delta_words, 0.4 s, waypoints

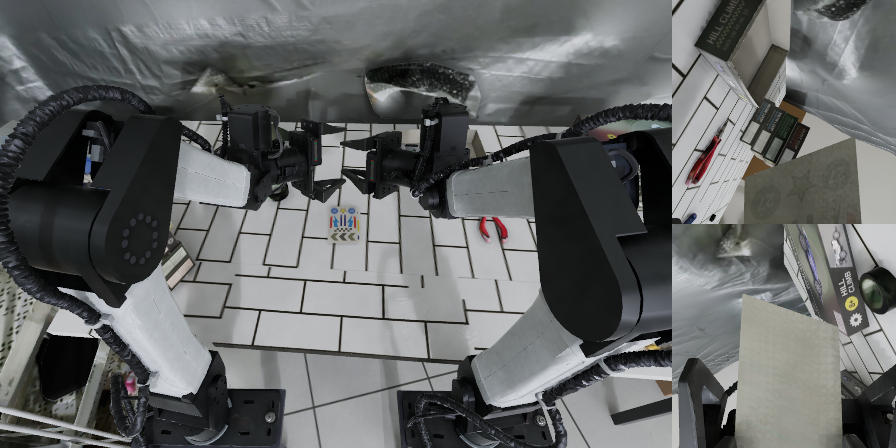R 14 407 469, -79 27 55, 0 90 -45, 46. L -1 426 495, 80 28 52, 2 -89 45, 94. Camera 580, -1 79 62, 100 2 0

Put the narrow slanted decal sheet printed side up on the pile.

R up 2 away 1 cw 1 close 6 L right 1 up 3 away 3 tipaway 1 ccw 1 close 1
